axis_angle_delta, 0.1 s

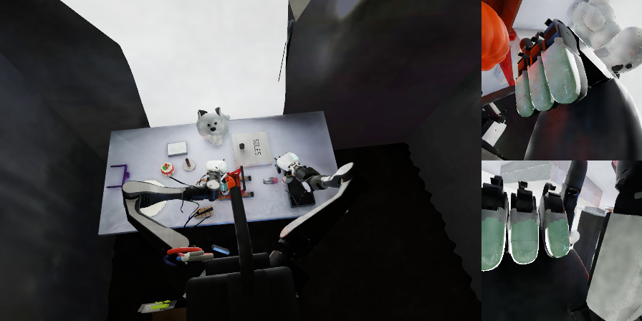R 387 -237 45, -14 55 -82, -97 -26 -1, 34, tips 30 96 69, 35 40 76, 15 70 -3, 30 67 -19, 44 66 -31. L 362 48 99, -5 -18 -98, 100 6 -6, 92, tips 2 -135 85, 2 -18 91, 16 -80 19, 36 -79 13, 54 -79 7. Camera -182 -5 1281, 48 -3 -88, -9 -100 -1

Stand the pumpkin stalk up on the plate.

right position: 0.0 0.0 0.0; gripper: 4.0; thumb: 0.0 0.0 0.0; index: 0.0 0.1 0.0
left position: -0.4 -0.4 -2.3; rotation: 0.38 0.69 -0.62 0.9; gripper: 9.3; thumb: 0.0 0.0 0.0; index: 0.0 0.0 0.0
